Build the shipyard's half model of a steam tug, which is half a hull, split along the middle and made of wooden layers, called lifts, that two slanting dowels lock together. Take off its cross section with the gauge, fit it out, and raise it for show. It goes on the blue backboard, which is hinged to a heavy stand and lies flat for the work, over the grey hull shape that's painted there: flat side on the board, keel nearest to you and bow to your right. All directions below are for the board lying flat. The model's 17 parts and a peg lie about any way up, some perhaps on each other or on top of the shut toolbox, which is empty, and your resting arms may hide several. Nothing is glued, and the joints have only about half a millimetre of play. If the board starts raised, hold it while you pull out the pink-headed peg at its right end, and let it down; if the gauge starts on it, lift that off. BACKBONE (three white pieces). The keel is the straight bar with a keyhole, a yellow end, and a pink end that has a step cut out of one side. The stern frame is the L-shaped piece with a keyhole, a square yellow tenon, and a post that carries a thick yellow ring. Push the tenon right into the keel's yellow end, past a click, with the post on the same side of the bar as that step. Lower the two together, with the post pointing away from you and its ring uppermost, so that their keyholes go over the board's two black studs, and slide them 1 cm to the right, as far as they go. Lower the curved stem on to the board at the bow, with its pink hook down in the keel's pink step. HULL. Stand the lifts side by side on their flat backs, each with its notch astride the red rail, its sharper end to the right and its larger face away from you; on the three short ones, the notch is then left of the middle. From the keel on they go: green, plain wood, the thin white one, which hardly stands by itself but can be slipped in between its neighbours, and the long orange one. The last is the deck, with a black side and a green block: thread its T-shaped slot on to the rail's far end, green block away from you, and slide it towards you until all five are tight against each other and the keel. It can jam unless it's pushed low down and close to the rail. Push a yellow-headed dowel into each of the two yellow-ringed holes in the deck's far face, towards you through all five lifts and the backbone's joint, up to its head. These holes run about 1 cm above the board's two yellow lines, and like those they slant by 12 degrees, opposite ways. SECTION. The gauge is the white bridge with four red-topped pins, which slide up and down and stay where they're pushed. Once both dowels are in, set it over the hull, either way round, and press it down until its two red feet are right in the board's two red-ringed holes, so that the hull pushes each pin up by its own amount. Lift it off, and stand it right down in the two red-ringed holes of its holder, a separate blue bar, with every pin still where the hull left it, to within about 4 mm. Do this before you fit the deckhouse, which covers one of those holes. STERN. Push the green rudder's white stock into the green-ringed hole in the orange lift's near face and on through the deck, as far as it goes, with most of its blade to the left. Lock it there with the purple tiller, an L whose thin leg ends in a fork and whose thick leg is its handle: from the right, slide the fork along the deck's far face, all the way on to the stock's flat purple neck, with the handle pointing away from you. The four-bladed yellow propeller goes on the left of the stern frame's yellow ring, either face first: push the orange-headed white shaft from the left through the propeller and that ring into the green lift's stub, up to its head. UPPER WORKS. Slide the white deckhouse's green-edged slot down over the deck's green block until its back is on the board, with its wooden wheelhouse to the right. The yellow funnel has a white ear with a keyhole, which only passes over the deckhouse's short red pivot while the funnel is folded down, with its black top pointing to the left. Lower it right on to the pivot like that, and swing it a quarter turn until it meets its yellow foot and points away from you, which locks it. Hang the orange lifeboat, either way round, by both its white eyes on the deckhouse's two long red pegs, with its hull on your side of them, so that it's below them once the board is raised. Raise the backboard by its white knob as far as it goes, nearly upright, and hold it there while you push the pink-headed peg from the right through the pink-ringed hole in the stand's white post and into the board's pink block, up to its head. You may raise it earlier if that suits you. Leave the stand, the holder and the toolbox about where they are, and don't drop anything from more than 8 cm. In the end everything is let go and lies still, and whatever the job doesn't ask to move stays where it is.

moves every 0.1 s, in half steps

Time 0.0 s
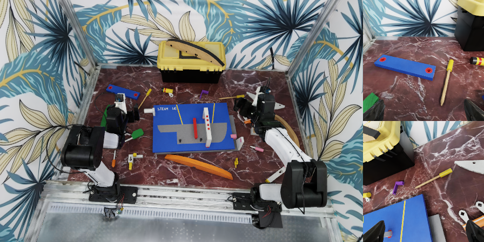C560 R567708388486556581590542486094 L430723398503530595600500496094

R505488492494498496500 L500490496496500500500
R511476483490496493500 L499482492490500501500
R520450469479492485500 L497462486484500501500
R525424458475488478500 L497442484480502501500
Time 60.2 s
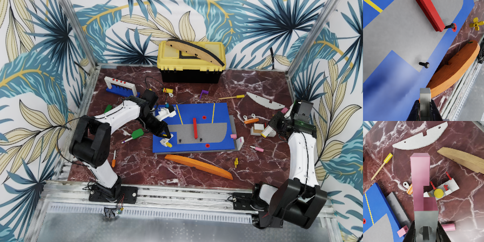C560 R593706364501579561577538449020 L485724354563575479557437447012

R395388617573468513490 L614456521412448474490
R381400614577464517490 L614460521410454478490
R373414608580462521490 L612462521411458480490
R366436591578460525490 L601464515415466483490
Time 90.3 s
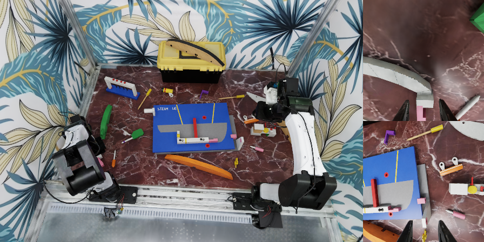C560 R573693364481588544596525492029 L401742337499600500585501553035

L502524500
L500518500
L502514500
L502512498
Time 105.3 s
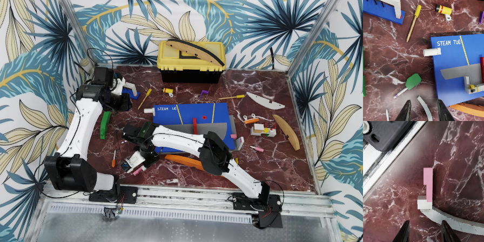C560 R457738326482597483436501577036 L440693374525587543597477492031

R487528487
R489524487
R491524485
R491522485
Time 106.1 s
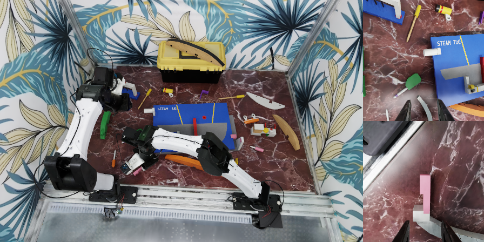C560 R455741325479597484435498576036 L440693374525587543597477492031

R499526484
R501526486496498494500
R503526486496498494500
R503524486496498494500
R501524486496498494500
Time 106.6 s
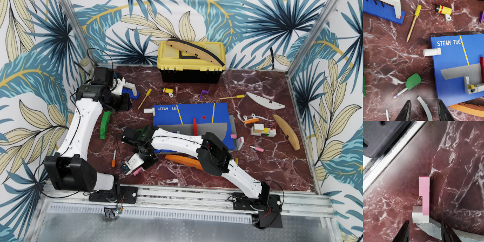C560 R454741325479596484435498576036 L440693374525587543597477492031

R501524488498498494500
R501524490
R502518496
R502508500
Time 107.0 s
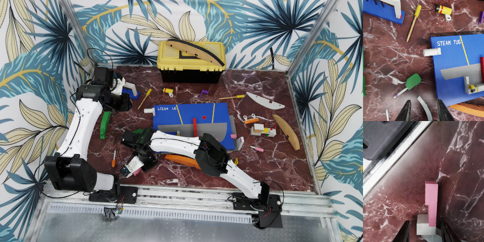C560 R454744323481597483434501575036 L440693374525587543597477492031

hold
R500496504
R500496504
R500496502
R500496502
R500496502
R500496502
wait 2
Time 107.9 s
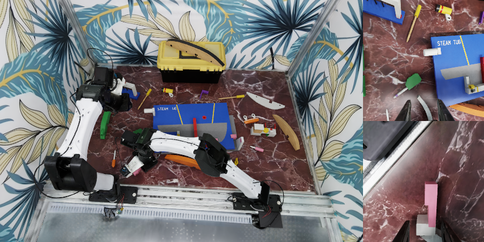C560 R454744323481597483434501575036 L440693374525587542597477492031

hold
R500498502500502500464
R500498502500500502464
R500498502500500502482
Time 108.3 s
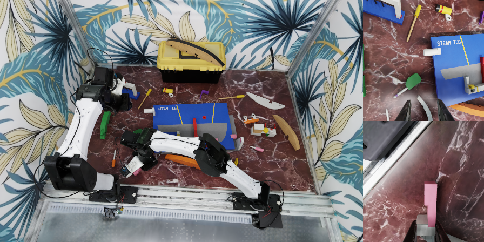C560 R454744323481597483434501575019 L440693374525587542597477492031

R500498502500500502482
R500498502500500502482
hold
hold
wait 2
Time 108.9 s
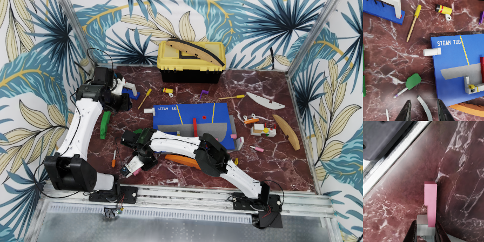C560 R454744323481597483434500575019 L440693374525587542597477492031

hold
hold
hold
R502472500
R504444500
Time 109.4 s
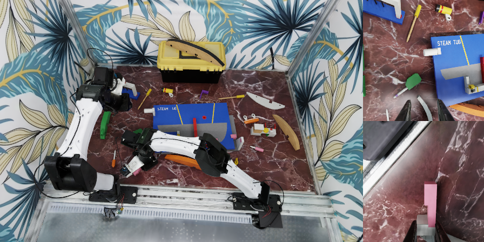C560 R455744323481597483434501576019 L440693374525587542597477492031

R533400512500506500490
R556364522500512502490
R592354534500520502490
R619362544500526502490
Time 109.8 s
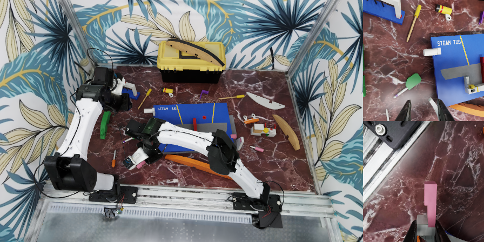C560 R463726327479596484439499579019 L440693374525587542597477492031

R643414549500532498490
R650460550498534496490
R650490552498534496490
R640498561502534500490
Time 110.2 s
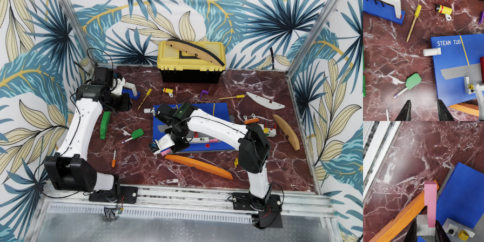C560 R491719336480597486456504590019 L440693374525587542597477492031

R634494563504532504490
R632488564506530506490
R632486564506528506490
R634490563506526506490
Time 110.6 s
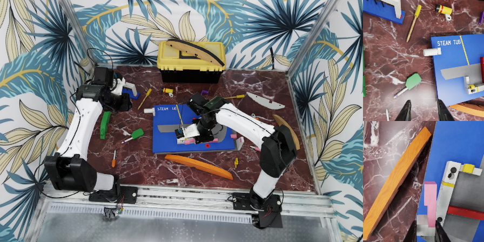C560 R516718347477597492477502597019 L440693374525587542597477492031

R634510559504524504490
R634528557504522502490
R607546547504516502490
R583556541504510504490
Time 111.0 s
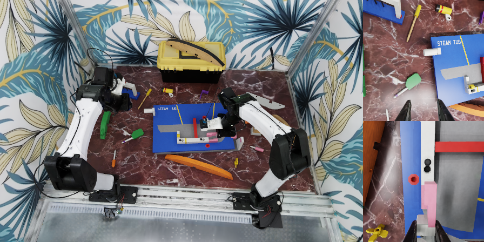C560 R539724355477597496496503600019 L440693374525587542597477492031

R538546528506500504490
R509532519506496506490
R491516515506492504490
R489510511504494504490
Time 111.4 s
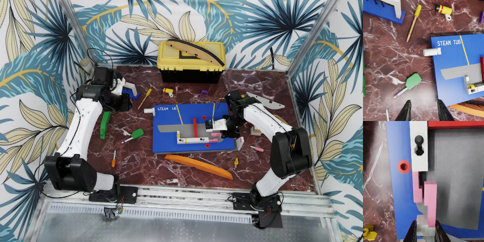C560 R543729357476597499497500600019 L440693374525587542597477492031

R492506507
R492506503
R494504500
R494502502
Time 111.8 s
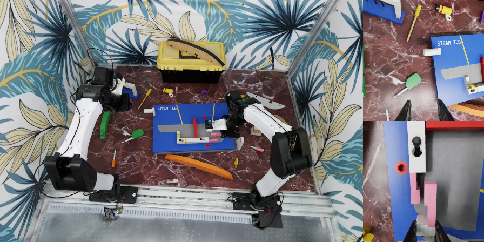C560 R543729358475597500497499600019 L440693374525587542597477492031

R494502500
R496502502
R496502502
R496500502
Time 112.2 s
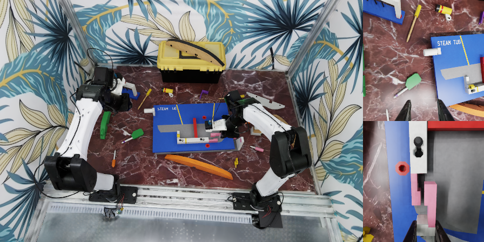C560 R543730357475597499496500600019 L440693374525587542597477492031

R496498502
R498496502
R498496502
hold
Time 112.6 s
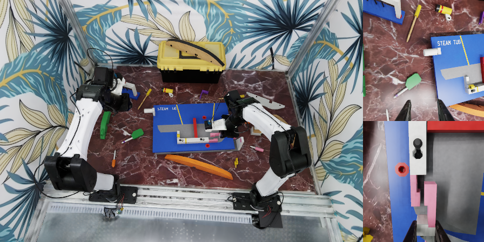C560 R542730358475597499495500600019 L440693374525587542597477492031

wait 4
R500508498
R498514496498500498490
R498522496
R500528494
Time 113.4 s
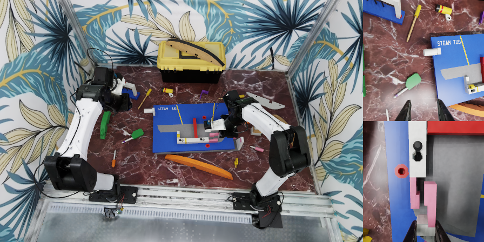C560 R542730358475597499494500600020 L440693374525587542597477492031

R498524496
R492516495498500502490
R486510497
R484508497500500504490
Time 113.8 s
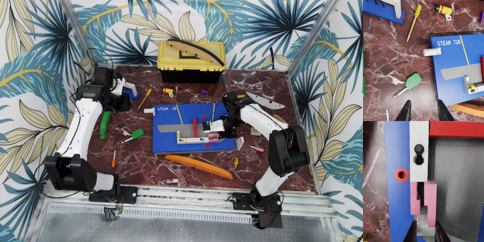C560 R540732358474597498493500600020 L440693374525587542597477492031

R490508499
R494508498
R495510488496502502490
R499510480492502503490
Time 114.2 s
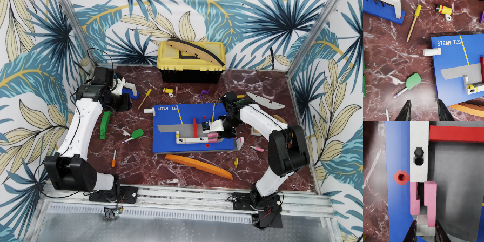C560 R539732358474596499492499600020 L440693374525587542597477492031

R500512472490502501490
R504512464488502499490
R507514455486502497490
R509514447484502497490
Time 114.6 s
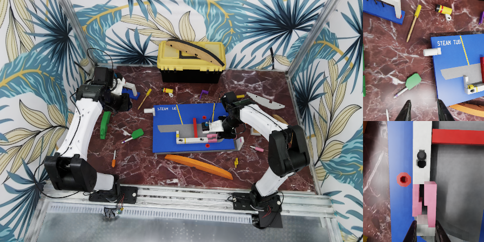C560 R539732357473596498492500600020 L440693374525587542597477492031

R511516451484502497490
R511514457484502495490
R518518463486504493490
R524522462485504491490
R528530464485504489490
R530540464485506487490
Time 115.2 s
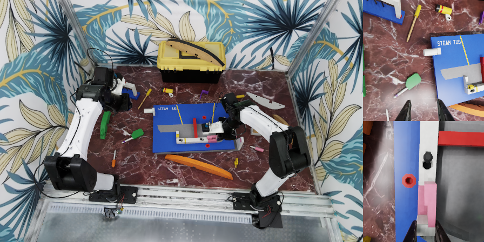C560 R539732355472596497492501600020 L440693374525587542597477492031

R535550456481504483490
R541562447477504479490
R549558447476506475490
R557556444474506472490
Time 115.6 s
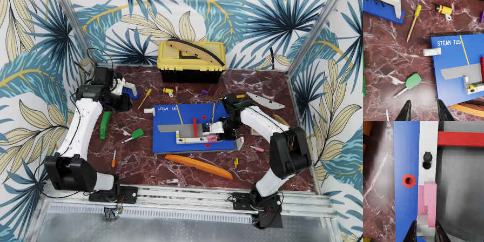C560 R539732355471596498492500600020 L440693374525587542597477492031

R542552441473504478490
R530550432469502484490
R530550432469502484490
R532552434471502482490
R531548446475502484490
R529548454479502483490
R528546462481504485490
R526546466485504485490
R526544472487504485490
R525542478489504487490
R523542484491506487490
R523542488493506486490
R523542488493506486490
R523540488493504486490
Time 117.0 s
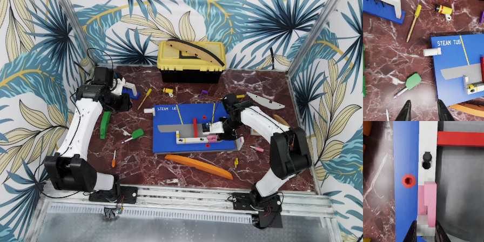C560 R539732355471596498493500600020 L440693374525587542597477492031

R523542486493504486490
R523542486493504486490
R523542486493504486490
R523542486493504486490
R523542486493504486490
R523542486493504486490
R517532489495504490490
R511522491495502492490
R508514495498500496490
R502504498500500498490
R500498502
R498490502
R506480506
R517474511500504494490
R527474510499506490490
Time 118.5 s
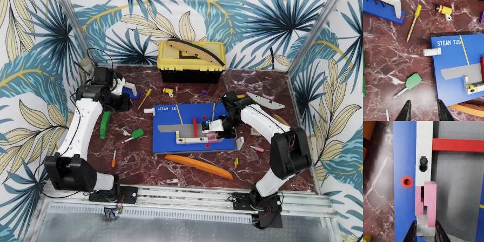C560 R538728357471596499492499600020 L440693374525587542597477492031

R535476510497506488490
R532494506497506488490
R526510500497504490490
R520520497497502490490
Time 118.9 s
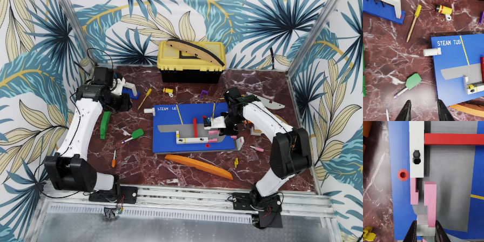C560 R540725358473596500495499600020 L440693374525587542597477492031

R516526497497502492490
R516530497497502492490
R516532497498502494490
R514526499500502494490
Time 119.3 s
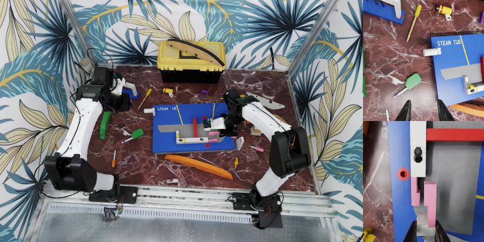C560 R541727358473596498495500600020 L440693374525587542597477492031

R514518501
R514514501
R514514499
R514514499
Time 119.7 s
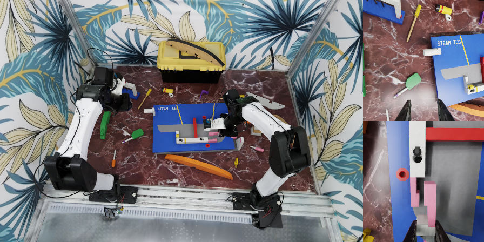C560 R541728358474596499495500600020 L440693374525587542597477492031

R514514499
R512510499
R508506501
R504504502
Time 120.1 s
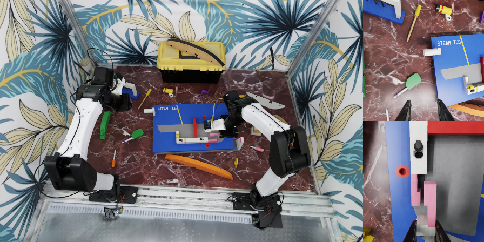C560 R542730358476597499495500600019 L440693374525587542597477492031

hold
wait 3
R500506498
R502514498
R502518498
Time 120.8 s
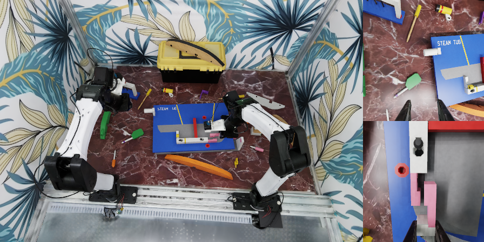C560 R542731357476597499495500600019 L440693374525587542597477492031

R502520500
R492510503500500504490
R482502503
R476496504503498508490
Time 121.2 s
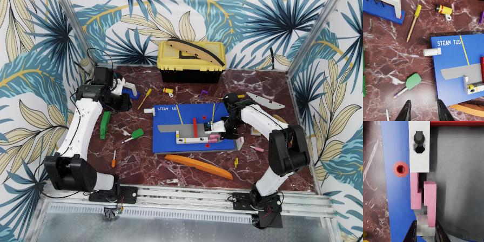C560 R542733357476597498495501600019 L440693374525587542597477492031

R474492504501500510490
R474492502501500510490
R478492499501500508490
R481494489496500506490
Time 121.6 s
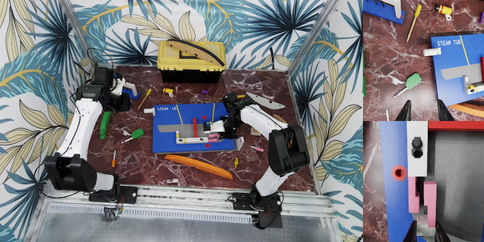C560 R541733358475597499494499600019 L440693374525587542597477492031

R487496479492500505490
R488498469490500505490
R491498460486500505490
R491496456486500503490
